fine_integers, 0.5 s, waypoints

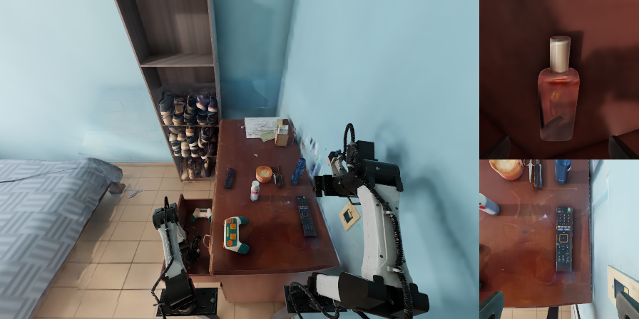R 270 -274 305, 45 1 -89, -3 -100 -2, 94. L 250 336 -362, -2 0 -100, -48 -88 1, 82. Camera -96 43 839, 70 -1 -72, -2 -100 0
27005,-27445,30451,-30423,500,-7250,9400,24998,33633,-36190,30388,-7730,-238,8204

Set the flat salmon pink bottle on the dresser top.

26993,-27436,30461,-30419,505,-7252,9400,24915,33650,-41263,30371,-8134,-95,7458
